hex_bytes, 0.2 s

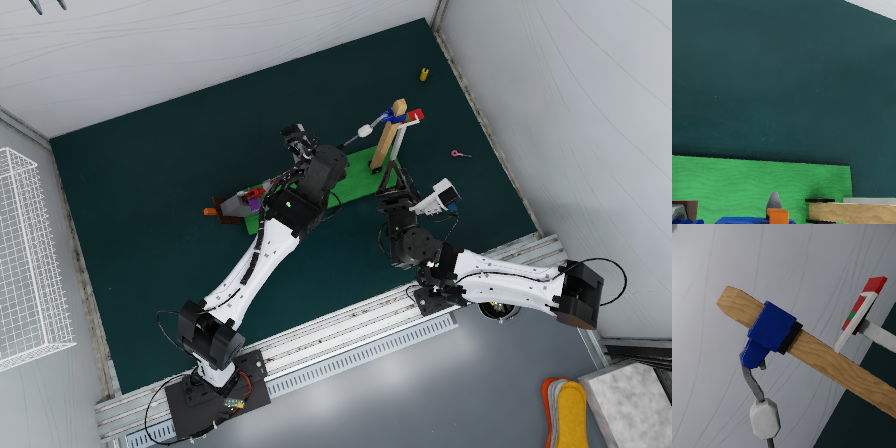R 126 813 319, -5 -4 100, 48 87 6, 58. L -32 863 372, 6 64 77, 85 -44 29, 5. Camera 1093, 0 97 25, 100 0 0

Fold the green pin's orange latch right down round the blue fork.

8008008008008008005BD7AF7D282A8287CA81AF3B
